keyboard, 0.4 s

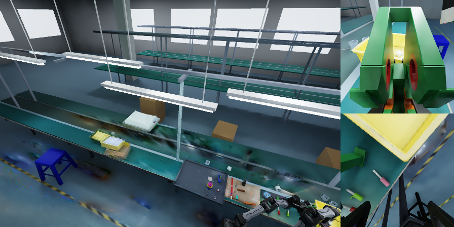R 1328 1618 667, 5 100 2, 16 1 -99, 91. L 1341 1637 800, 93 28 -25, -26 0 -97, 27. Camera 1754, 0 54 84, 100 0 0

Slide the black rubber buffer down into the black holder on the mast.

L> a30 r22 w37 i1 e3 j1 x27
